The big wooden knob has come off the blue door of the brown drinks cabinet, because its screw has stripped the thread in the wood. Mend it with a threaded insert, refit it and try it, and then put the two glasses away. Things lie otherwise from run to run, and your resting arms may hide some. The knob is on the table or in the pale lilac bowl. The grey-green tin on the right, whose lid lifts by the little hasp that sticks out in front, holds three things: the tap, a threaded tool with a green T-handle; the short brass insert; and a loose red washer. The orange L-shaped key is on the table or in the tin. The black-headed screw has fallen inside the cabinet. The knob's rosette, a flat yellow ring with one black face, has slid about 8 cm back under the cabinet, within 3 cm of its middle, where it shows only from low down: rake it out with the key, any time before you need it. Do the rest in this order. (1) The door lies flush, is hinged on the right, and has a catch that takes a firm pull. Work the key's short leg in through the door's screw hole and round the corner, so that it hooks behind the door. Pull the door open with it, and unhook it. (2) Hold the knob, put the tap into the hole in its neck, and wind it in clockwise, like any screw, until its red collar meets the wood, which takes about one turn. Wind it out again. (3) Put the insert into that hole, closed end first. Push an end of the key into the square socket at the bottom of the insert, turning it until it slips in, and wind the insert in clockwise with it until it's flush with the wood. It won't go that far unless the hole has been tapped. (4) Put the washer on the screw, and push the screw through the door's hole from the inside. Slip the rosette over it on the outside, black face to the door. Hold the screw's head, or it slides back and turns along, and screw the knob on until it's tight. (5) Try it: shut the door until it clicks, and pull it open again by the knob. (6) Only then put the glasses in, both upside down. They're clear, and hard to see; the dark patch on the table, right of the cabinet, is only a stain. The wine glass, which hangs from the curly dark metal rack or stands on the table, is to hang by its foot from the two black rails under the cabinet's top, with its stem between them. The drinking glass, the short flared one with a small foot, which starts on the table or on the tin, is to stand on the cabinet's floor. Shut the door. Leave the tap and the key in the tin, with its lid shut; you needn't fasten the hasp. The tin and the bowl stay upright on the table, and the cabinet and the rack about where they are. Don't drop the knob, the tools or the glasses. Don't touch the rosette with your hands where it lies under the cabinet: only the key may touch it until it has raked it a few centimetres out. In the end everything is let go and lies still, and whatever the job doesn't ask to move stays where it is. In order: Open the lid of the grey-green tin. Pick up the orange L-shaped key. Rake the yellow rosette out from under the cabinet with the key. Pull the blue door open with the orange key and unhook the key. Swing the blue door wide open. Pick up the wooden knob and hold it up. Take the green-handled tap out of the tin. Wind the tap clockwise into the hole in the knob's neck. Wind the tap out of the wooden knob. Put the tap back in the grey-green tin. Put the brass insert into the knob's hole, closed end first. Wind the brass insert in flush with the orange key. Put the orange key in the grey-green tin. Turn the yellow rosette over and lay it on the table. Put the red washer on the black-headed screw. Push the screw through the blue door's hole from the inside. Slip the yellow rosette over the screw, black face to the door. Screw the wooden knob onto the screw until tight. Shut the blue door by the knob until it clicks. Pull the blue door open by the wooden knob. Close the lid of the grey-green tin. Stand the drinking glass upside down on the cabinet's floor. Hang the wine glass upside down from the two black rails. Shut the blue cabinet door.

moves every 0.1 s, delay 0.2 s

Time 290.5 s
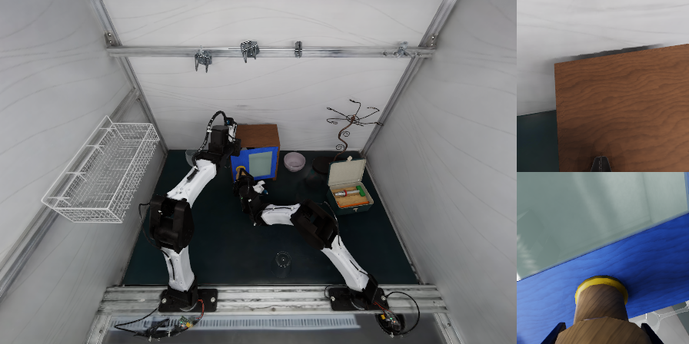C550 R479686403472504596464592486054 L474655426519544588598501478000

R520486437513461499490 L500504499495501501500
R522487438513460499490 L500499499493501502500
R526488441514459500490 L500492498493501502500
R527489442514457500490 L500485498495501501500
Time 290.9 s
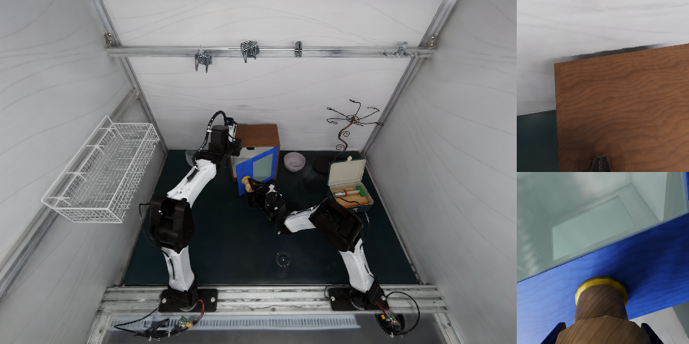C550 R489686388439505579472592473054 L474655426519545587598501478000

R529495448512455500490 L502470492499504500500
R530500453511453500490 L505455487502507499500
R535501460511453500490 L512452475504519499540
R542502464511453500490 L518449466507529499540
